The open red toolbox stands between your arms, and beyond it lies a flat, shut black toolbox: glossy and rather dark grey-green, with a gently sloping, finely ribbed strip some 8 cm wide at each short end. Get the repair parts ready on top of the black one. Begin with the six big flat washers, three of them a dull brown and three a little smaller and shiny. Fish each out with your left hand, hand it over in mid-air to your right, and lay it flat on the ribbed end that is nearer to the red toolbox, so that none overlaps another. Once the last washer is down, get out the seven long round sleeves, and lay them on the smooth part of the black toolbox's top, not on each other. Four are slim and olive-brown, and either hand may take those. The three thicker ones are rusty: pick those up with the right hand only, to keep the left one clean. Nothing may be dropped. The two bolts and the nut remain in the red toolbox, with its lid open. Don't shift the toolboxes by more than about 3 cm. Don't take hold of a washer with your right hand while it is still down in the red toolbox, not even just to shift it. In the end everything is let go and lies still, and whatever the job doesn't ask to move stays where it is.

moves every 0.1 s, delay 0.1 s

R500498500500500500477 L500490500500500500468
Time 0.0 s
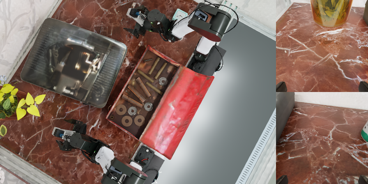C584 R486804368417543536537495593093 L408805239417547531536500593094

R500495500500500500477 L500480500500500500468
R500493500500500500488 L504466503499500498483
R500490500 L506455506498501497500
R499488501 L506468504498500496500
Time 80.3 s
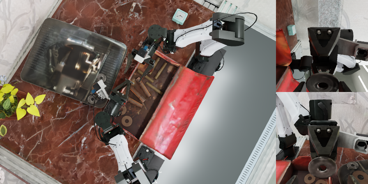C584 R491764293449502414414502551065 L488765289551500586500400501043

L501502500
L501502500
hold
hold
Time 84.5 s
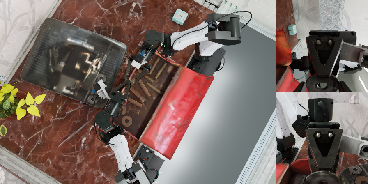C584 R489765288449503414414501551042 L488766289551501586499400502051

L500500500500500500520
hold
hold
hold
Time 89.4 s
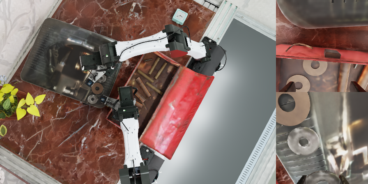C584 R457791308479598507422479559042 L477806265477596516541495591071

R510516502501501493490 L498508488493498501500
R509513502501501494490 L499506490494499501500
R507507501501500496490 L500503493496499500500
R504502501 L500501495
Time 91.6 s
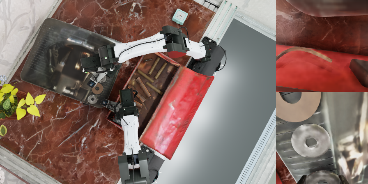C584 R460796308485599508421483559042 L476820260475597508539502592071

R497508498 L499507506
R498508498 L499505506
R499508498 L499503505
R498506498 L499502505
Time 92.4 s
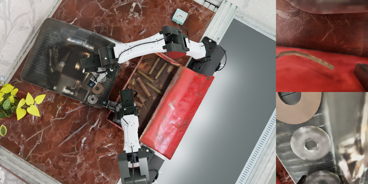C584 R459797308484598508421483559042 L476821260475597509540502592071

R499504500 L499502505
R500502500 L499502505
L500502505
L500502505
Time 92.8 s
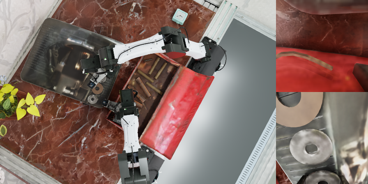C584 R459798308485599508421483559042 L476821260475597509540502592071

L500502505
R500499500500501501514 L500502504501500500469
R500499500500501501511 L500502504502500500469
R500499500500500500508 L499501500500500500483
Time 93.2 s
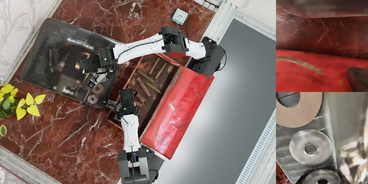C584 R459798308485599508421483560053 L476821262475596511540500592051

R500497500 L500502498499500500490
R500497500 L500502498499500500490
R500497500 L500502498499500500490
R500497500 L500502498
R500497500 L500502498
R500498500 L500502498
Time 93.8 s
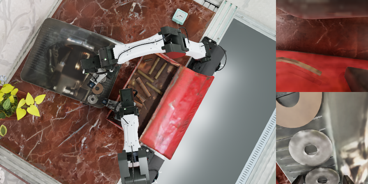C584 R459798308485599508421483560053 L476821262475596511540500592051

R499498500 L500502498
L500502498
L500502498
L500502498
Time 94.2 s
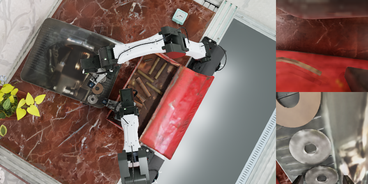C584 R459797308485598508422483560053 L476821262475596511540500592051

L500502498
L500502498
R500495500500500500521 L499497500
R500488500500500500521 L499491502
R502477499495499503511 L499483502500500499490
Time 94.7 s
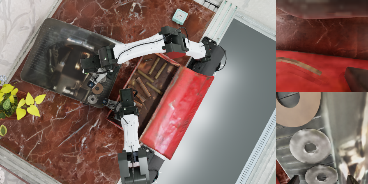C584 R459796308484598508422483560073 L476821262475596511540500592051

R504471499491499505500 L500475502502500499490
R511469497485498507500 L502470501506501497490
R515463495479497511500 L505467499509501495490
R515462494476496514500 L507465499513501492490
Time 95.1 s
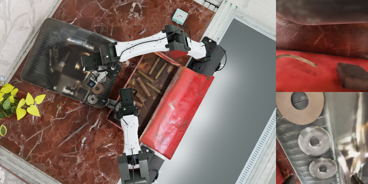C584 R462791307482598499421486560073 L476816264476596516540495591051

R511465490474496517500 L510467498515502490490
R509471486473495517500 L513469497517503488490
R508474484473495517500 L515469499519503487490
R507474485472494518500 L515468505521504486490
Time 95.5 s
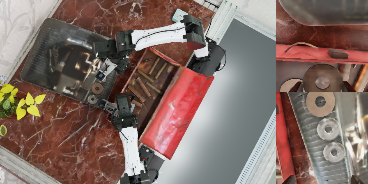C584 R469784306472593477421491561073 L478807263485593532539476589051

R507473485472494519500 L514467509523504486490
R508472485472494520500 L512468513525505486490
R508470484472494520500 L512467515526505486490
R508470483472494520500 L512466518527505486490
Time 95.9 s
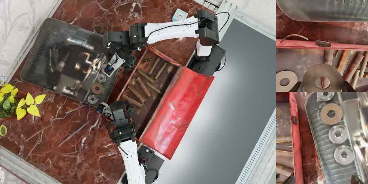C584 R475782305463582456420496560073 L479800264495586551535454582051

R508469484472494520500 L512464520528506487490
R510469485472494520500 L511463521529506487490
R511468486472494520500 L511461521529505487490
R513467486471494520500 L511459522530505487490
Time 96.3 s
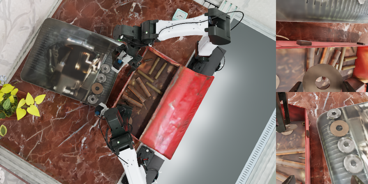C584 R480779302455563437419499558073 L481794268506573568529433568051

R514465486471494521500 L511456522531505487490
R515465486472494520500 L510455522532505487490
R516463487473494520500 L510452522532505487490
R515462488475494520500 L510449523533506487490
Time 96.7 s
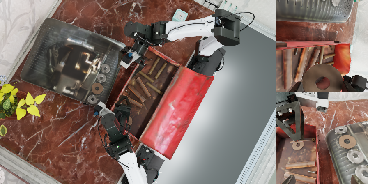C584 R485776299449540424418504557073 L482789273515554583519416551051

R516463489477494519500 L509445523533506488490
R516463490480495518500 L509443523534505489490
R516464491482495517500 L510444522532505489490
R513467493487496515500 L509451516526505493490
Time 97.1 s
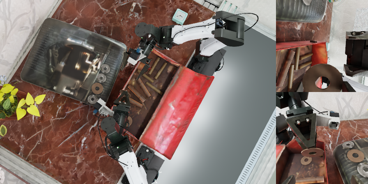C584 R489772296448518417416507554073 L483781279520530593507405529051

R509470492491497514500 L509452515524505494490
R507475492493497512500 L511454514522505496490
R507481491494498509500 L512461513520505496490
R507487492495498507500 L512464511518504497490
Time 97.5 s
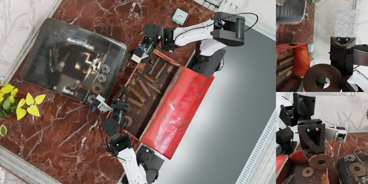C584 R490766294448507415415503552073 L484774284522515596501401515051

R505492495496499505500 L509468507515503499490
R504495498498500504500 L508471506513503500490
R503496499498500503500 L508475506510502501490
R504497499 L509479507508502501490
